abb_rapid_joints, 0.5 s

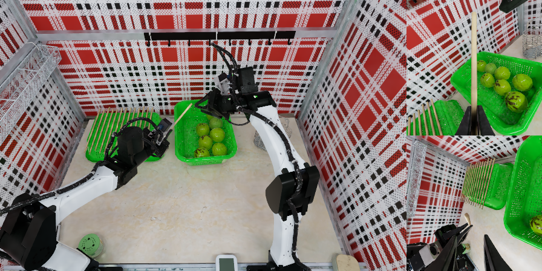R joints 16 114 123 -49 -42 35, 463 -61 348, 37 80 -46, 22 -56 -80, 31. L joints -29 88 59 16 2 24, 425 60 267, 83 -51 -23, -56 -73 -39, 6. Camera -125 -70 903, 64 0 -77, -1 -100 -1
T_ROB_R: MoveAbsJ [15.5,113.7,123.1,-48.7,-42.2,35.2], vmax, fine, tool0;
T_ROB_R: g_MoveTo 31.3;
T_ROB_L: MoveAbsJ [-29.4,87.7,58.6,16.1,2.0,24.4], vmax, fine, tool0;
T_ROB_L: g_MoveTo 5.9;

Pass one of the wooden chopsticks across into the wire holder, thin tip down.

T_ROB_R: MoveAbsJ [19.9,119.5,127.5,-44.6,-38.5,38.8], vmax, fine, tool0;
T_ROB_R: g_MoveTo 30.4;
T_ROB_L: MoveAbsJ [-29.5,87.8,58.8,15.6,1.6,24.2], vmax, fine, tool0;
T_ROB_L: g_MoveTo 0.0;
